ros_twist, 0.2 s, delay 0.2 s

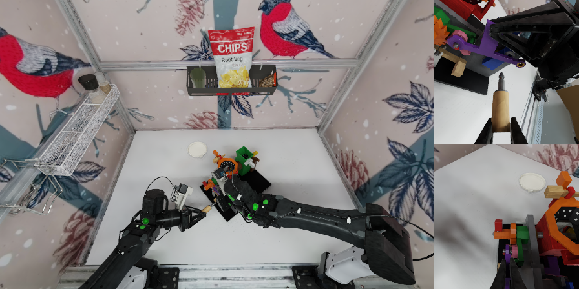R 275 57 153, 64 51 -57, 62 -78 0, 5. L 188 123 123, 24 -90 -36, -56 -43 71, 17. Camera -51 62 798, 65 0 -76, -1 -100 -1

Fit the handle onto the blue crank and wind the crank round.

right_twist: {linear: {x: 0.013, y: 0.012, z: -0.001}, angular: {x: 0.15, y: -0.19, z: 0.00}}
right_gripper: {position: 0.000}
left_twist: {linear: {x: 0.000, y: 0.000, z: 0.000}, angular: {x: 0.00, y: 0.00, z: 0.00}}
left_gripper: {position: 0.000}
